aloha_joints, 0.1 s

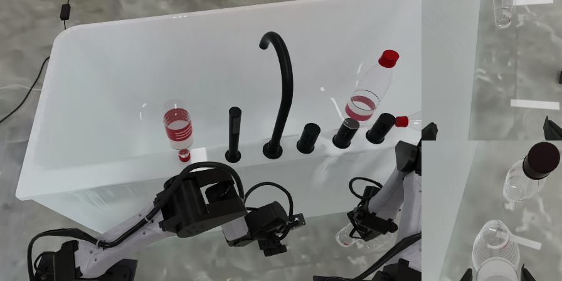R joints -21 174 62 42 15 39, 295 -464 248, 23 -35 -91, -88 -47 -4, 38. L joints -66 155 74 30 -1 11, 215 -151 378, 28 -56 -78, -95 -28 -14, 91. Camera -84 -4 1285, 56 8 -83, 9 -100 -4
[-1.144, 2.712, 1.289, 0.522, -0.014, 0.198, 0.99, -0.364, 3.030, 1.078, 0.726, 0.255, 0.677, 0.42]

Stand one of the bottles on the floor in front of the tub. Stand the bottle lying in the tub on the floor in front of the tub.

[-1.144, 2.712, 1.289, 0.522, -0.014, 0.198, 0.99, -0.363, 3.112, 1.126, 0.738, 0.286, 0.659, 0.31]
